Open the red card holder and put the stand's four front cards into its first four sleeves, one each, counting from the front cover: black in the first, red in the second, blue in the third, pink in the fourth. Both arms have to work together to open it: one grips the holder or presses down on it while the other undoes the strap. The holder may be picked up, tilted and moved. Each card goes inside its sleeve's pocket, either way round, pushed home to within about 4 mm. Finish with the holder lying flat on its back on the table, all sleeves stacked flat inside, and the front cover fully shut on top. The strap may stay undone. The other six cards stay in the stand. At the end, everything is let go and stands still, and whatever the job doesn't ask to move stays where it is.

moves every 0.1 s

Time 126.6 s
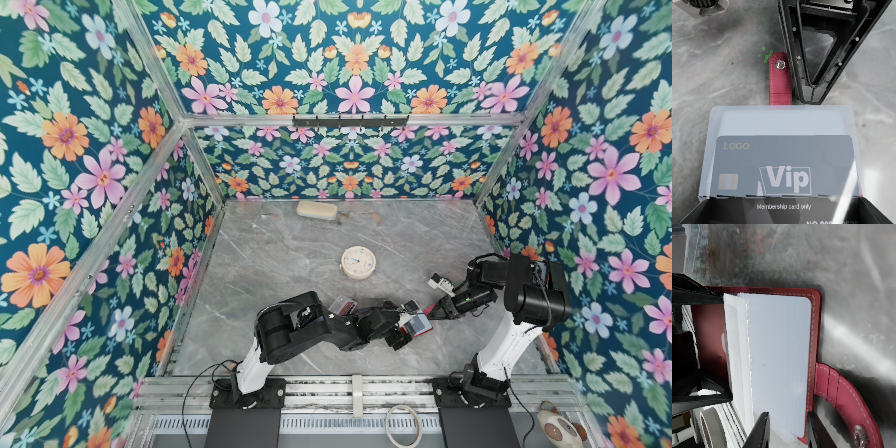C551 R573715331424562481557578524024 L558714329576554535543497410084

R499487497497500503500 L499510499505500491490
R499487497497500503500 L498514499503500495490
R498487497496500503500 L497516499
R498488497497500503500 L497517500
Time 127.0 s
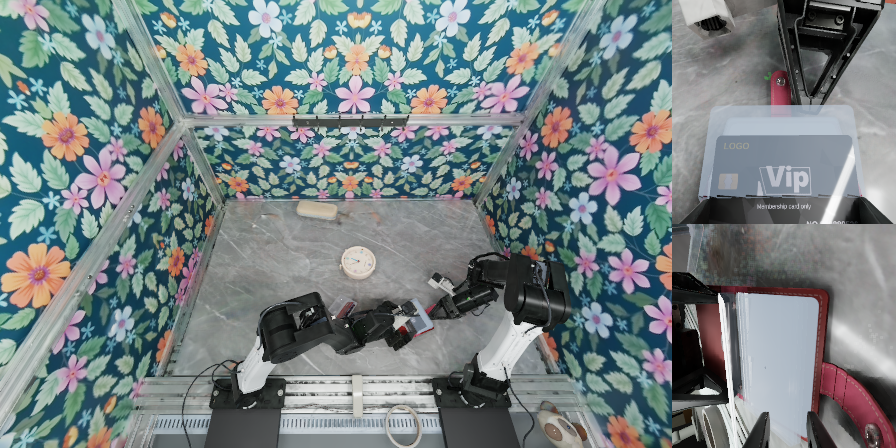C551 R573714331423561480557579524024 L558712329581546537543497410084

R498491497497501502500 L496518500
R498493497498501502500 L494521499499499504490
R498495499 L494522499499499504490
R499496501 L494521498498499505490
